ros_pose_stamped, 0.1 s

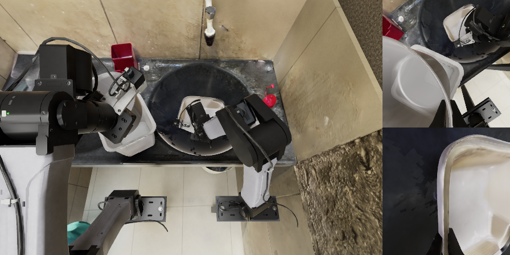R 337 -35 -77, 46 6 -89, 87 -20 44, 6. L 203 161 280, 43 -20 -88, -59 -80 -11, 6. Camera -5 14 701, 40 -2 -92, -1 -100 2
right_pose: {position: {x: 0.3370, y: -0.0353, z: -0.0769}, orientation: {x: 0.748, y: 0.619, z: 0.202, w: 0.128}}
right_gripper: {position: 0.0063}
left_pose: {position: {x: 0.2033, y: 0.1611, z: 0.2799}, orientation: {x: 0.918, y: -0.313, z: 0.241, w: 0.024}}
left_gripper: {position: 0.0061}

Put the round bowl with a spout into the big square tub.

right_pose: {position: {x: 0.3328, y: -0.0324, z: -0.0884}, orientation: {x: 0.750, y: 0.617, z: 0.199, w: 0.131}}
right_gripper: {position: 0.0000}
left_pose: {position: {x: 0.2042, y: 0.1618, z: 0.2798}, orientation: {x: 0.919, y: -0.311, z: 0.240, w: 0.022}}
left_gripper: {position: 0.0010}
